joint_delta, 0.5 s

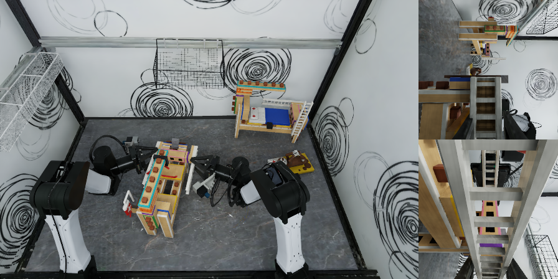R joints 24 118 44 76 -43 -88, 378 -10 144, 39 92 1, 0 -1 100, 31. L joints -2 117 46 69 62 -89, 422 139 144, 42 -91 -1, 1 0 100, 31. Camera -131 -49 897, 64 -2 -77, -1 -100 1

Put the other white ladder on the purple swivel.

R498437517314487675469 L503500501499501500469
